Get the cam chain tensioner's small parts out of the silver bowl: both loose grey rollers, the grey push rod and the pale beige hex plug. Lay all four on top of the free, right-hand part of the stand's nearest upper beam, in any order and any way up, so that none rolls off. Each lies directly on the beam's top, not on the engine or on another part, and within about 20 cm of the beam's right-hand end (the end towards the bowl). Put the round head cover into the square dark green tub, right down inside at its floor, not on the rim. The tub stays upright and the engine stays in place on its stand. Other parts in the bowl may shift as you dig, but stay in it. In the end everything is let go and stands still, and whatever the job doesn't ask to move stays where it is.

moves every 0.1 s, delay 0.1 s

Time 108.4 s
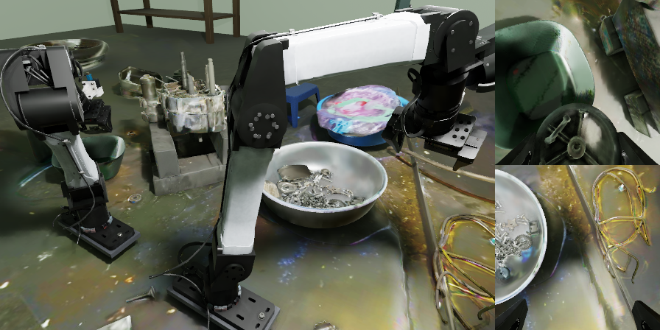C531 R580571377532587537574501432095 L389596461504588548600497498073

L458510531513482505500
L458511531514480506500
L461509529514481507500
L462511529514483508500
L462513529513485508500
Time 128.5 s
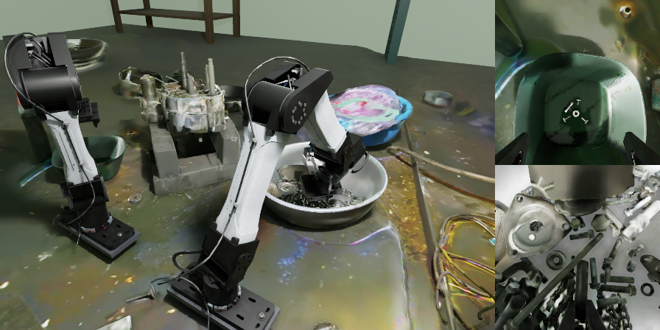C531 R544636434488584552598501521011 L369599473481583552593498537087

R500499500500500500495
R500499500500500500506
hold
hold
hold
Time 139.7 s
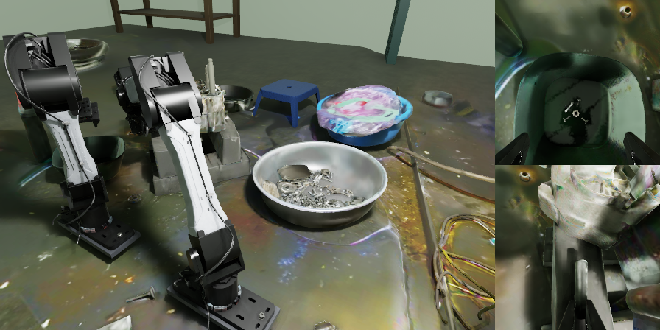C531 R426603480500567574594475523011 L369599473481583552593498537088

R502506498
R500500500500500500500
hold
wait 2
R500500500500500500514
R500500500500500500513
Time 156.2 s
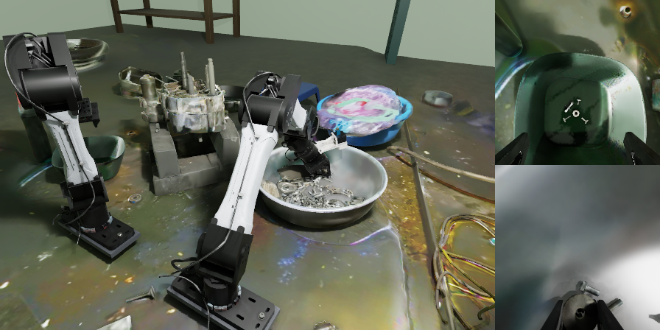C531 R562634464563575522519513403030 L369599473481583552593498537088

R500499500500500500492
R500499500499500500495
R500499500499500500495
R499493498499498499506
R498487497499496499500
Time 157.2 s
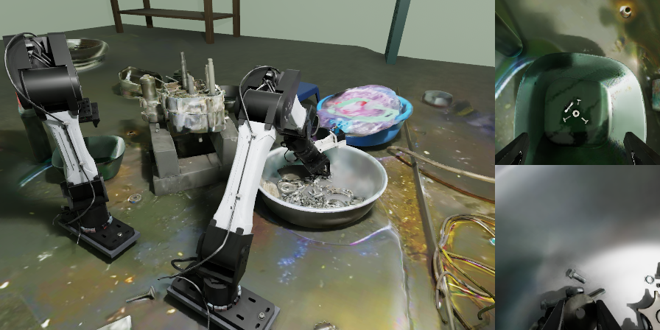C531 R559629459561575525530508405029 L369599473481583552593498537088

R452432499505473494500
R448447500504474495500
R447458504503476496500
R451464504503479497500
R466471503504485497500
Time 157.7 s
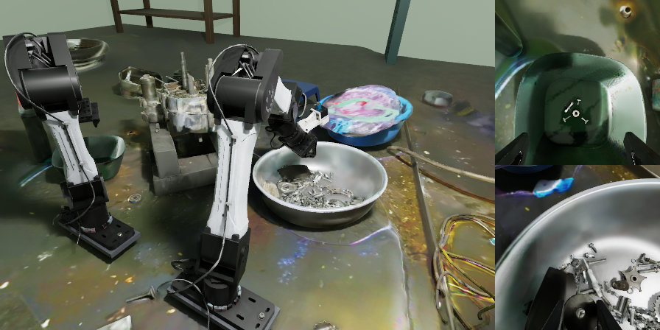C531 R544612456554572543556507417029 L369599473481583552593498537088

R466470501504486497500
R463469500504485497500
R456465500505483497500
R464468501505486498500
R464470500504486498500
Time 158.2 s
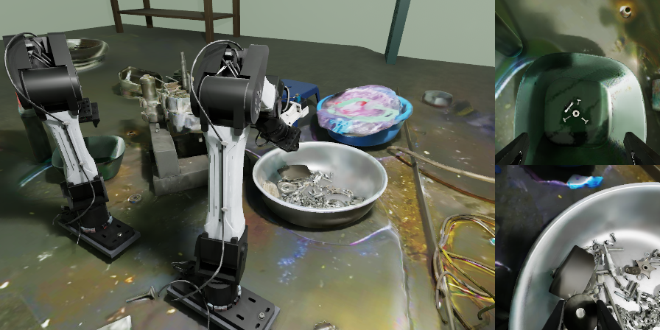C531 R530605455548570552570505429029 L369599473481583552593498537088

R462474497503486498500
R455475494502484498500
R462477496502486499500
R462476497503486499500
R460478496502485499500
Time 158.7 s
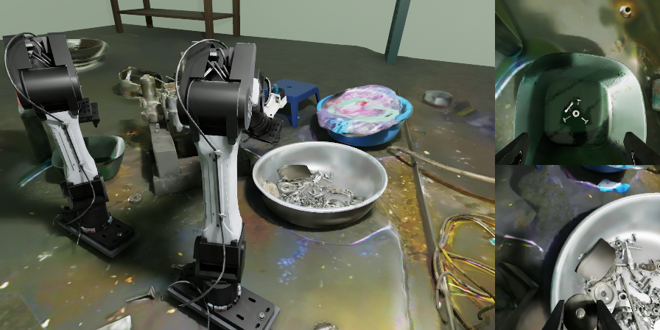C531 R517600455541569560581503441029 L369599473481583552593498537088

R454478494502484498500
R462479496502487499500
R463480496503487499500
R461482496502486499500
R454480495502483499500
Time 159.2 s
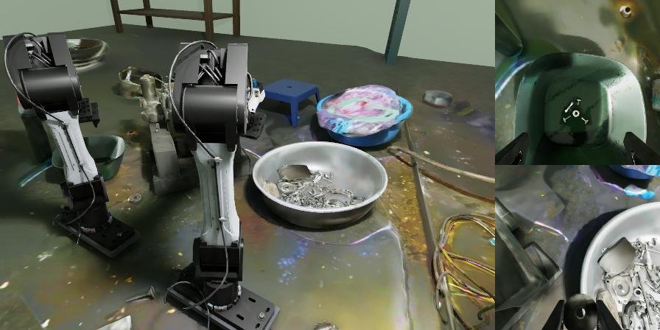C531 R503596454532568566589501455029 L369599473481583552593498537088

R462481496503486499500
R463482495503486499500
R461483495503486499500
R454483495502484499500
R462483496502487500500
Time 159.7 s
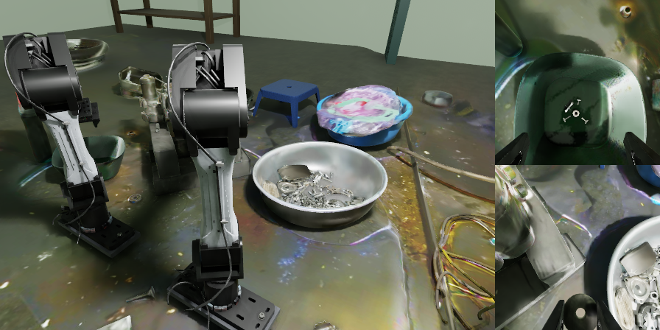C531 R488593454521568570596498473029 L369599473481583552593498537088

R463482496503487500500
R460479497504486500500
R453477498504484499500
R461476499505487500500
R462474500505487500500
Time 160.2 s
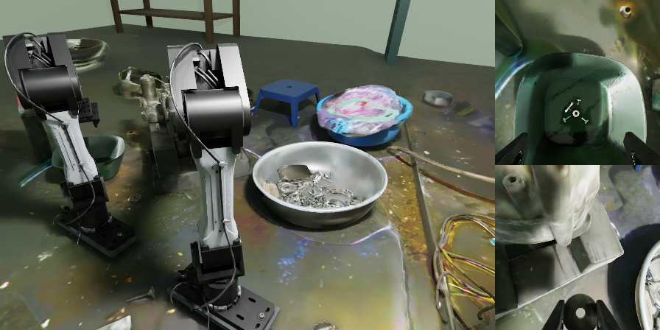C531 R472594452510569571599494491029 L369599473481583552593498537088

R460475501505487500500
R453475501504484500500
R461478501504487501500
R462483502502486500500
R459485503502485500500
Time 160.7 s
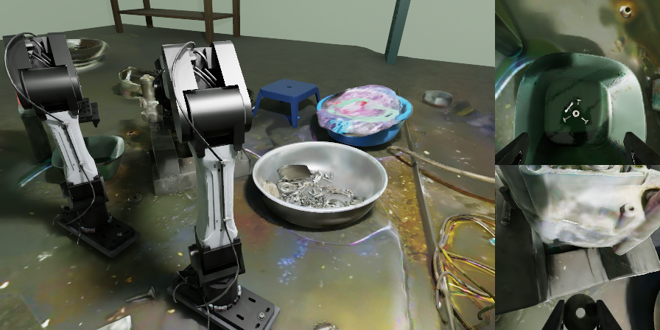C531 R458590452499568574599492508029 L369599473481583552593498537088

R455485504502483500500
R450485507502481500500
R451486510502481500500
R462486510503486501500
R466490516503490502500
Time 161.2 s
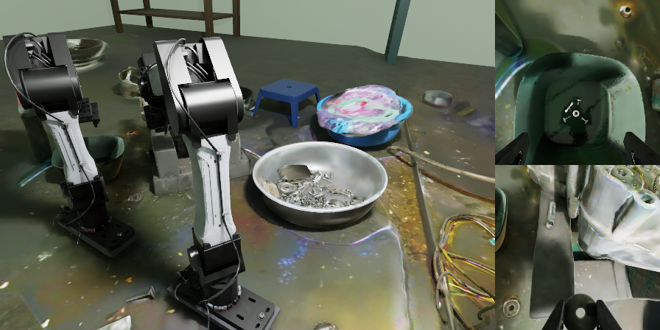C531 R443590454488569571596489527029 L369599473481583552593498537088

R468492524503495503500
R472490525504497503500
R476492528504497504500
R482492529505498504500
R484490532505498504500
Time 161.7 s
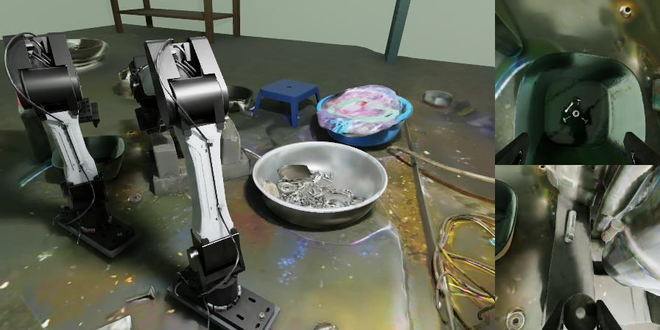C531 R435595462486571569594488532029 L369599473481583552593498537088

R485493528505498504500
R489494522505498504500
R490493518505498505500
R490492516505498505500
R490487513505498505500
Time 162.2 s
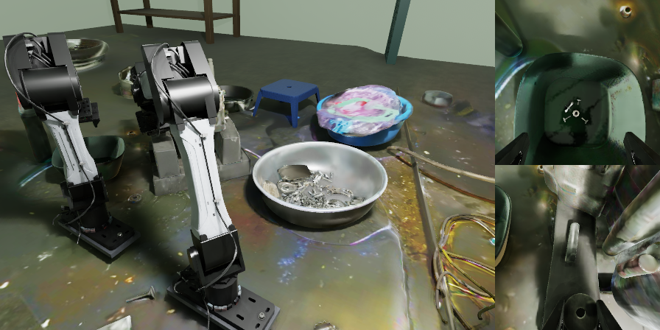C531 R432600469486571569594488532029 L369599473481583552593498537088

R490486511505499505500
R491486510505499505500
R491488509505499505500
R491491509505499504500
R492493508505499504500
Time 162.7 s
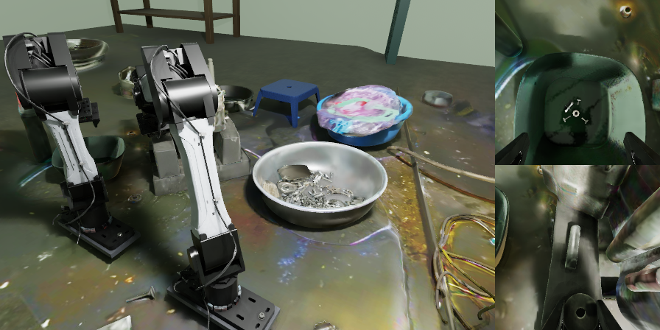C531 R432602471485570569594488533029 L369599473481583552593498537088

R493493507504499504500
R494493505503499503500
R494493503502499503500
R495493502502499503500
R495493502502499503500
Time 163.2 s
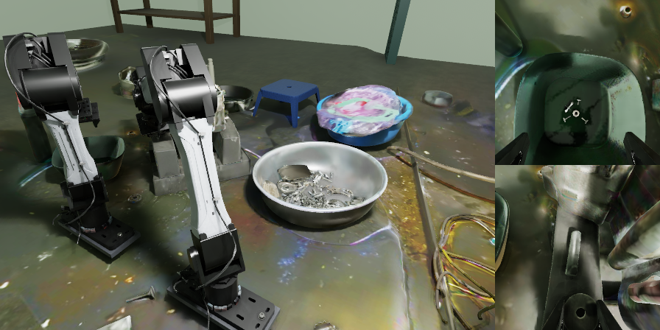C531 R431602472484569571594488532029 L369599473481583552593498537088

R495492502502499503500
R495493502502499503500
R495493502502499503500
R495492502502499503500
R495493502502499503500
R495493502502499503500
R495493502502499503500
R495493502502499503500
R495493502502499503500
R495493501502499503500
R497494501
R498495500
R498496500
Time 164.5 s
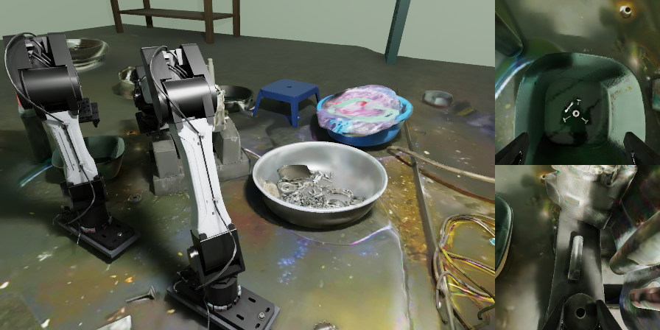C531 R430601473482568572594489533029 L369599473481583552593498537088

R499496500
R499497500
R499497499
R499497499
R500497499
R499497499
R499497499
R499497499
R500500499
R500503498
R500503498
R500503499
R499503500
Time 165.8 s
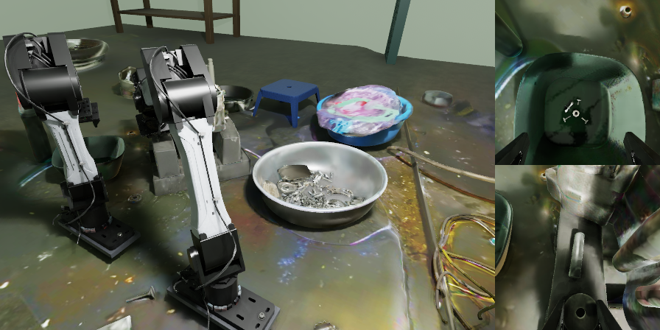C531 R430603472482568571594490533029 L369599473481583552593498537088

R499502500
hold
hold
R499500499500500500514
R499500499500500500514
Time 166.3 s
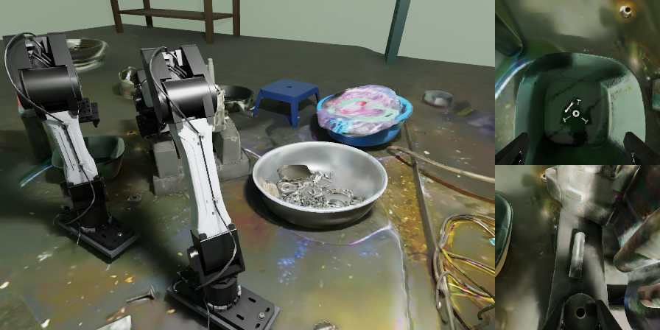C531 R430603473482567572594490533031 L369599473481583552593498537088

R499500499500500500509
R499501498
hold
hold
hold
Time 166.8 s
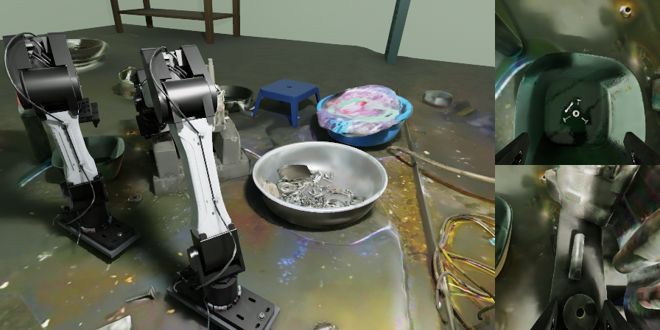C531 R430603473482566572594490533042 L369599473481583552593498537088

hold
hold
hold
R501501499
R501501499
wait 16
R501494498
R500486497
R501473493
R502460489
R503453479500498500500
R503448473502497500500
R503449467502496500500
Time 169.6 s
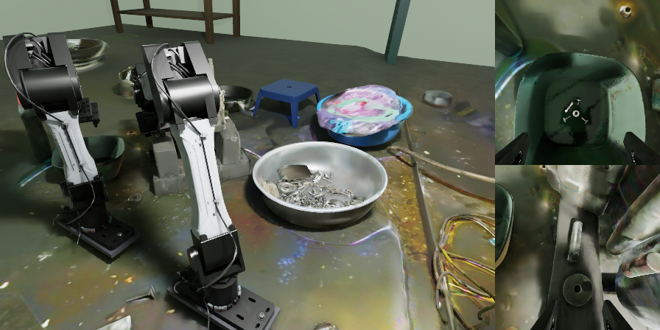C531 R432599467484571568594489534042 L369599473481583552593498537088

R501462476502496500500
R511476476500496499500
R521487475498495498500
R528488470497494498500
R520483480500494499500
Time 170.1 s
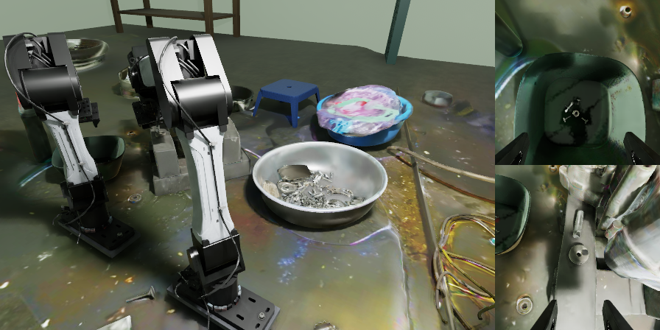C531 R436590455483574565592489538042 L369599473481583552593498537088

R523482488502493500500
R527488493501492499500
R537494492498491498500
R528491495500492499500
R525490495501491499500
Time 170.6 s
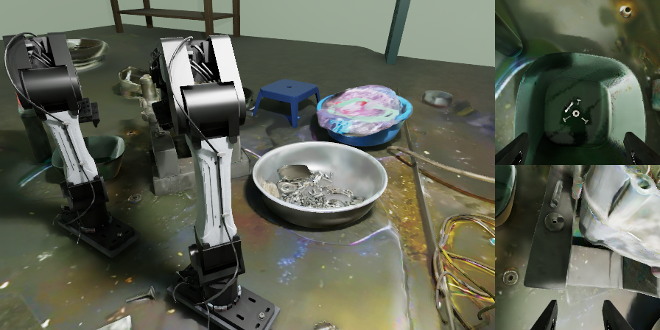C531 R451588450483578561591488540042 L369599473481583552593498537088

R526491496501490499500
R533493497500489499500
R527492499501491500500
R526493498501490500500
R526493498501489500500
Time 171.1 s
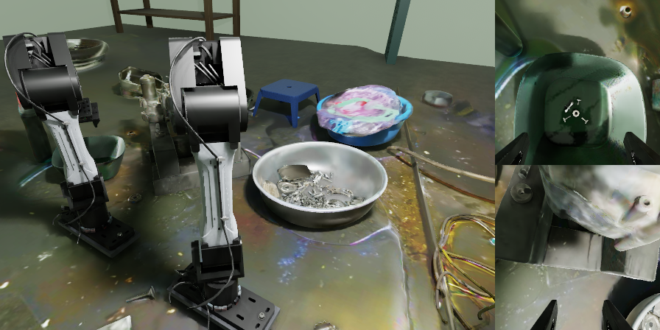C531 R466589449483581556589488545042 L369599473481583552593498537088

R532493498501489499500
R526491500502491499500
R524491501502490499500
R526491503502489499500
R532492505502488499500
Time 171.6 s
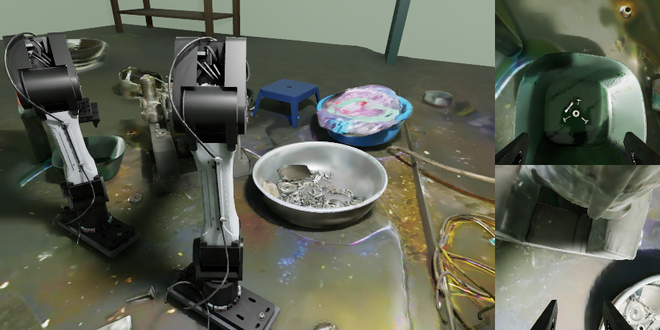C531 R480591446481584550586489550042 L369599473481583552593498537088

R526494507502490499500
R524498506501489499495
R526499506501489499495
R533500507501488499500
R528498507502491499500
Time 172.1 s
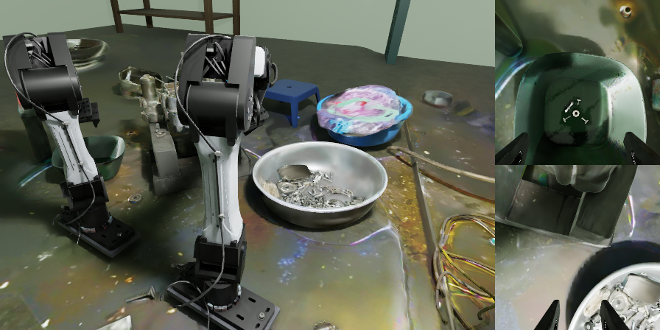C531 R494593446480587546582490556038 L369599473481583552593498537088

R526500507501490499500
R527501507501489499500
R533503509501489499500
R528503507501491500500
R527505507501491499500
